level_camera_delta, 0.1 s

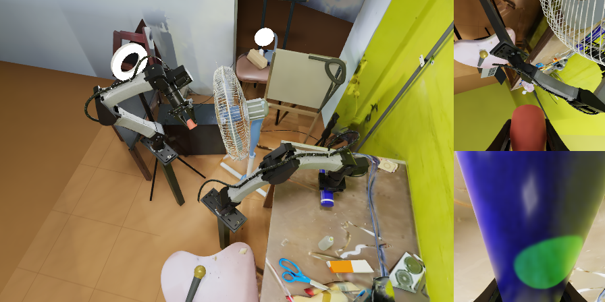R 424 1043 461, 5 100 -4, 99 -5 -13, 49. L -146 854 669, 50 62 -60, 86 -45 26, 34. Camera 1127, 0 85 53, 100 0 0

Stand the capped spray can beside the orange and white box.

R460458513516490499457 L500500500500500500466
